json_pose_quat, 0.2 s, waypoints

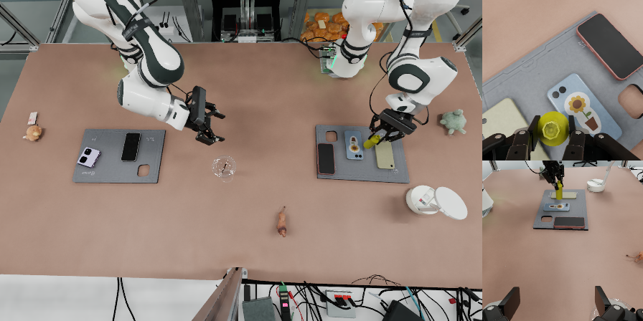R 482 -45 270, -3 76 -65, 100 3 0, 89. L 440 574 112, 30 -25 -92, -62 -78 1, 36. Camera 885 49 1048, -34 -3 -94, -3 100 -3
{"right": {"position": [0.482, -0.045, 0.270], "rotation": [0.303, -0.632, -0.651, -0.292], "gripper": 0.089}, "left": {"position": [0.440, 0.574, 0.112], "rotation": [0.071, 0.925, -0.322, 0.187], "gripper": 0.036}}

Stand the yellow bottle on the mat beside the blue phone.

{"right": {"position": [0.483, -0.045, 0.270], "rotation": [0.303, -0.632, -0.650, -0.294]}, "left": {"position": [0.425, 0.593, 0.093], "rotation": [0.071, 0.921, -0.326, 0.200], "gripper": 0.001}}
